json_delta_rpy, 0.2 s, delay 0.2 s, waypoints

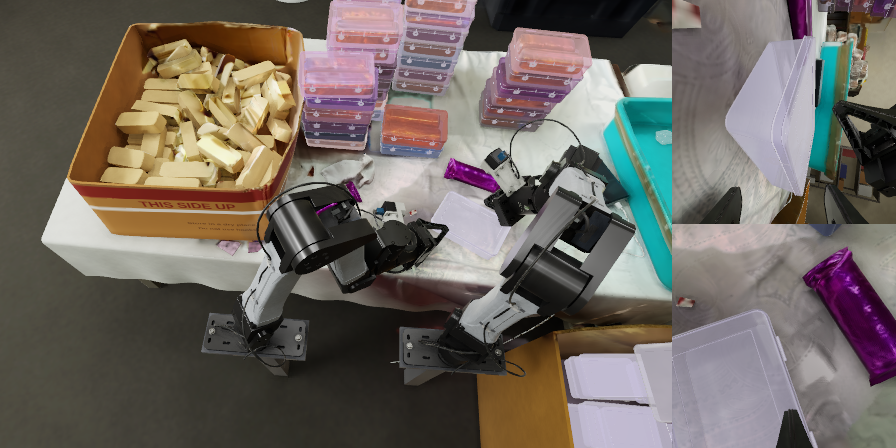R 311 -281 76, 42 39 -82, 66 -75 -1, 0. L 235 -172 44, 52 -80 -30, 16 -25 95, 51. Camera -164 32 839, 46 2 -89, 7 -100 1

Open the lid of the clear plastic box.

{"right": {"position": {"x": 0.1, "y": -2.0, "z": -6.0}, "rotation": {"roll": -0.6, "pitch": 0.4, "yaw": -0.4}}, "left": {"position": {"x": 2.3, "y": -3.8, "z": 2.0}, "rotation": {"roll": -0.3, "pitch": 0.1, "yaw": -0.2}, "grip": 0.54}}
